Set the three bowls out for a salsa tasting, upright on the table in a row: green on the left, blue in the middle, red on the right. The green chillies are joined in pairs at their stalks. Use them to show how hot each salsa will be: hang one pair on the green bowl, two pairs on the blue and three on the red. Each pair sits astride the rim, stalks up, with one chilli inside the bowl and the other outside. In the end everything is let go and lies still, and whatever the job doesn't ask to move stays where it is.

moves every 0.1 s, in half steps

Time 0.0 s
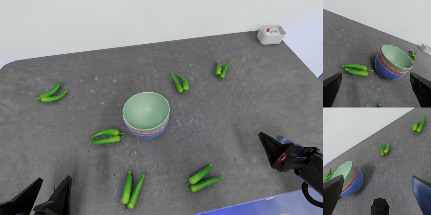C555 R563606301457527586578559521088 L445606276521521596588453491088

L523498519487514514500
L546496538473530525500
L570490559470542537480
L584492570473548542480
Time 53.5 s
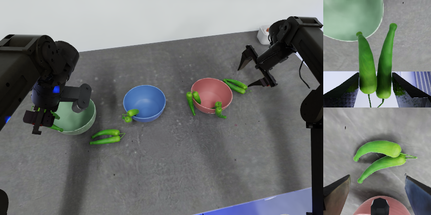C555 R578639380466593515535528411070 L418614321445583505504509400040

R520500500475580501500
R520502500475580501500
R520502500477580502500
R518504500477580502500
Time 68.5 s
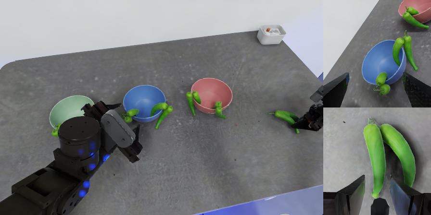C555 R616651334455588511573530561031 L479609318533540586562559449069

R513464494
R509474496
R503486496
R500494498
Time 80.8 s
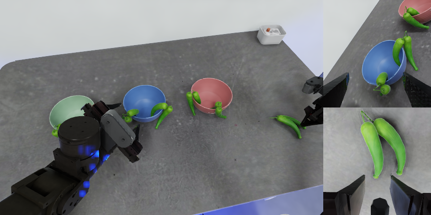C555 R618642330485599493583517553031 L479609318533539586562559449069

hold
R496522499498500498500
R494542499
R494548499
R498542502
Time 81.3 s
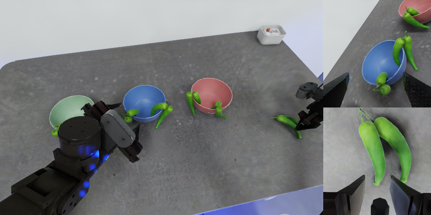C555 R617648329485599492583517553031 L479609318533539586562559449069

R500534502
R500528500
R500516500500500500495
R500506502500500500495
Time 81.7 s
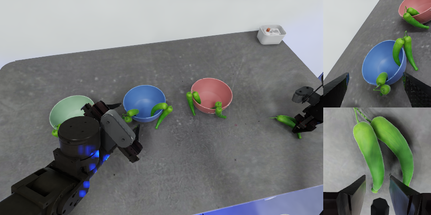C555 R617652329485599492583517553028 L479609318533539586562559449069

R500502500500500500471
R500500500500500498473
R500500500500500498487
R500500502500500500487
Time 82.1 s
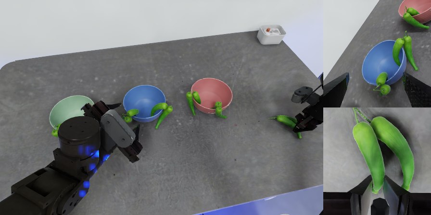C555 R617652329486599492583516553014 L479609318533539586562559449069

R500490500500500500486
R500478500
R498486498504500503490
R498498498505500503490
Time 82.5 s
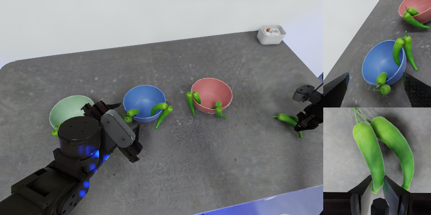C555 R617651329486599492583516553014 L479609318533539586562559449069

R498510498
R500514502
R500510502
R498506500
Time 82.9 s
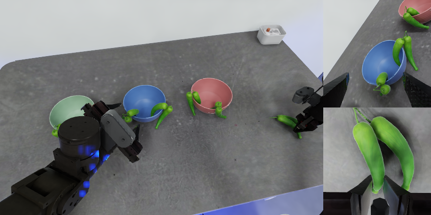C555 R617652329485599494583516553014 L479609318533539586562559449069

R498502500502500502518
R498502500502500502518
R498502500502500502515
hold
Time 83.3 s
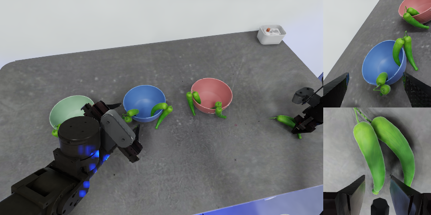C555 R617653329485599494583516553031 L479609318533539586562559449069

R502488500
R504478501
R504466501
R504460503
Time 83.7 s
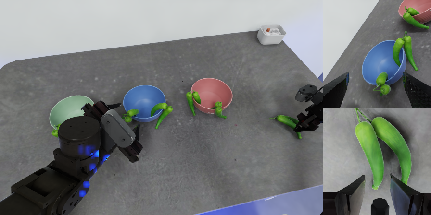C555 R617649329485599494583516553031 L479609318533539586562559449069

R502474500
R500488498
R498496498
hold
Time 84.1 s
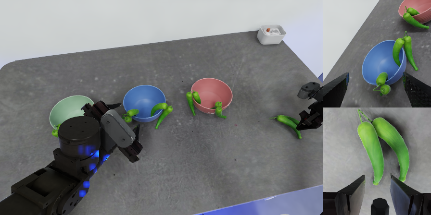C555 R617647329484599494583516553031 L479609318533539586562559449069

hold
hold
R502478502
R505460505498498500500
R504468503
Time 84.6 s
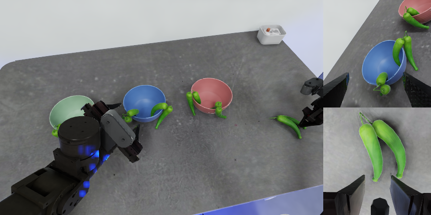C555 R618643330484599494583516553031 L479609318533539586562559449069

R501488496
R501502494
hold
hold
R498522498498500498500
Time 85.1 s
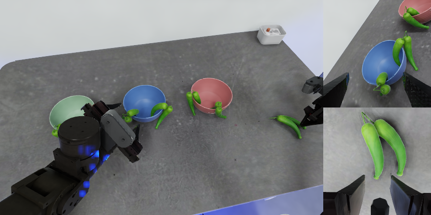C555 R618642330484599493583517553031 L479609318533539586562559449069

R496542497496500497500
R494548499
R496546501
R498534502
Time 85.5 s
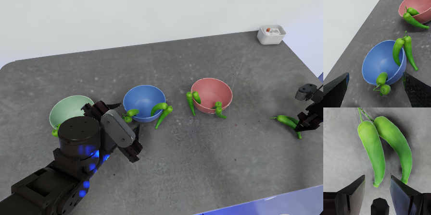C555 R617650329485599492583517554031 L479609318533539586562559449069

R498530502
R497518504500502498494
R498508502500502498494
R498504502500502498471
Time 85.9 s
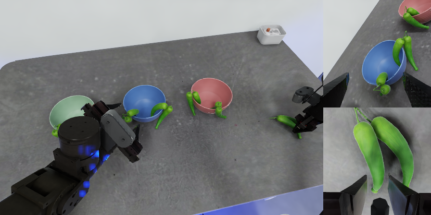C555 R617652329485599492583516553020 L479609318533539586562559449069

R498502500500500500474
R500502502500500500487
R500502502500500500487
R500490502500500500487
R500478502
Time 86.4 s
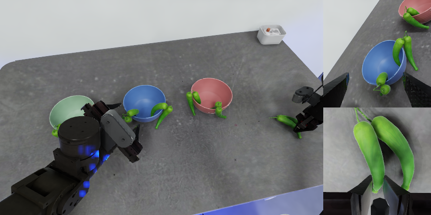C555 R617652329485599492583516553014 L479609318533539586562559449069

R498486500502502500490
R498498498506502501490
R498512498
R500516502
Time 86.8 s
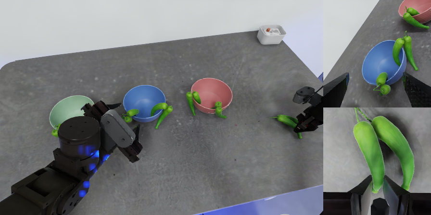C555 R617652329486599494583515553014 L479609318533539586562559449069

R499510504
R500504502
R498502500500500502519
R498502500500500502519
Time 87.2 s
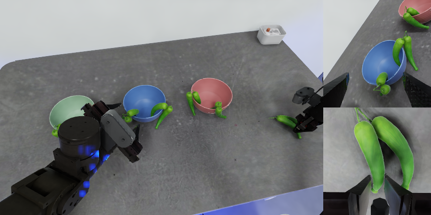C555 R617652329486599495583515553023 L479609318533539586562559449069

R498502500500500502514
hold
R500490500
R502480500
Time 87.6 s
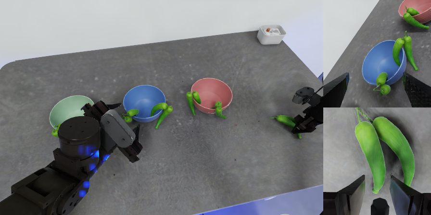C555 R617652329485599494583515553031 L479609318533539586562559449069

R504468501
R506462501
R504472501
R500486498
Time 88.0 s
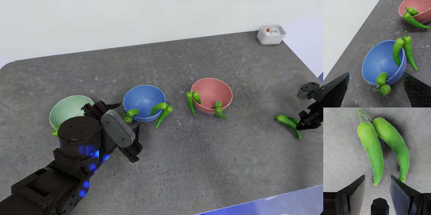C555 R617647329485599494584516553031 L479609318533539586562559449069

R500494498
R500494500
R500494500
R500494500
hold
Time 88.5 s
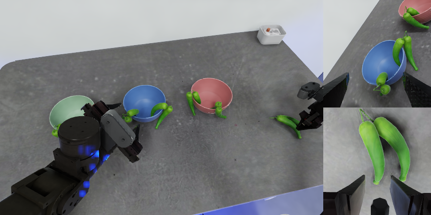C555 R617647329485599494583516553031 L479609318533539586562559449069

hold
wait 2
R504482503
R505462505498500500500
R504470503
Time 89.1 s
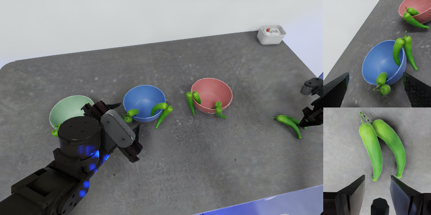C555 R618642330485599495583515553031 L479609318533539586562559449069

R501490496
R499502494
R500504498
R500504498
R500504498
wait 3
R498522498
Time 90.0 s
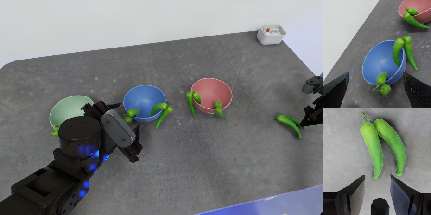C555 R618642330485599494583516553031 L479609318533539586562559449069

R495542497496502499500
R494548499
R495542503
R497532504
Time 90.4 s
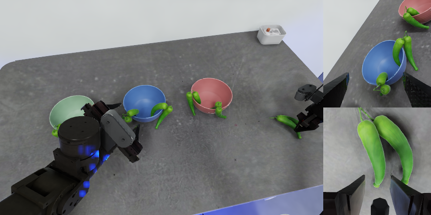C555 R617650329485599492583517553031 L479609318533539586562559449069

R497526504
R499514504502500500495
R499506504502500500495
R500500502502500500470
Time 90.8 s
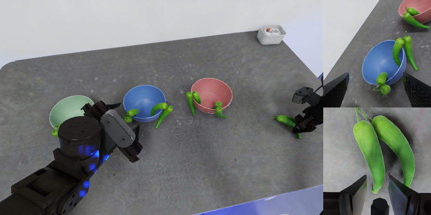C555 R617653329485599492583517553020 L479609318533539586562559449069

R500500502502502500473
R499500504502502500487
R499498504502502500487
R500488502502500500487
R500476502
R500482502
